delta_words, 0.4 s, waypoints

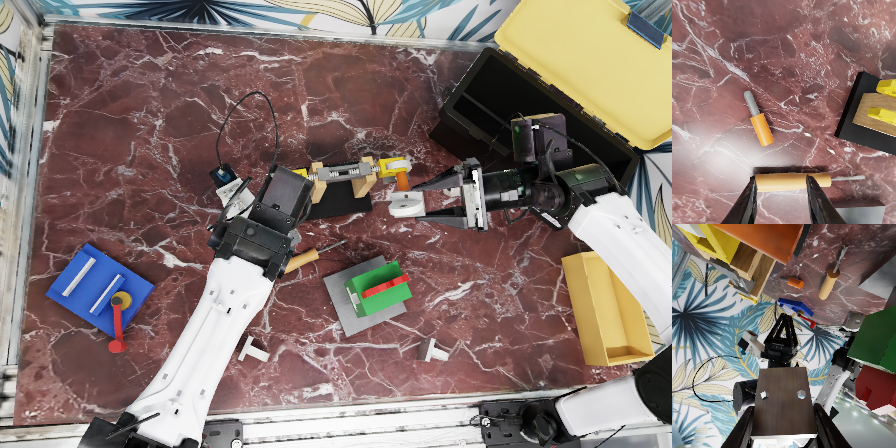R 249 664 208, -92 37 -10, 27 44 -86, 40. L 11 751 171, -1 95 32, 85 -16 51, 35. Camera 857, 17 96 24, 98 -17 0

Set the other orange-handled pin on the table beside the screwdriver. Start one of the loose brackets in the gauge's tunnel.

R close 40 L right 43 up 55 tipaway 18 cw 35 tipright 10 close 1
